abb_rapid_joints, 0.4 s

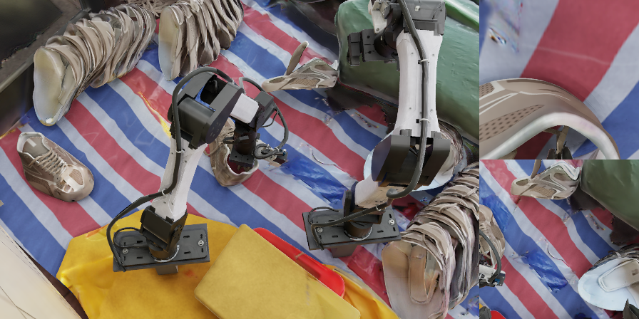R joints -12 76 98 -84 -7 -10, 272 -268 460, 48 2 -88, 0 -100 -2, 92. L joints -41 123 65 -33 0 69, 262 6 75, 0 1 -100, -94 34 0, 3. Camera -424 108 1232, 52 -7 -85, -12 -99 1
T_ROB_R: MoveAbsJ [-12.3,76.4,98.1,-84.2,-6.7,-10.1], vmax, fine, tool0;
T_ROB_R: g_MoveTo 91.8;
T_ROB_L: MoveAbsJ [-40.7,122.9,65.0,-33.1,0.0,69.0], vmax, fine, tool0;
T_ROB_L: g_MoveTo 2.8;

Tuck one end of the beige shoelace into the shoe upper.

T_ROB_L: MoveAbsJ [-40.7,124.2,63.8,-31.0,0.1,64.5], vmax, fine, tool0;
T_ROB_L: g_MoveTo 17.8;
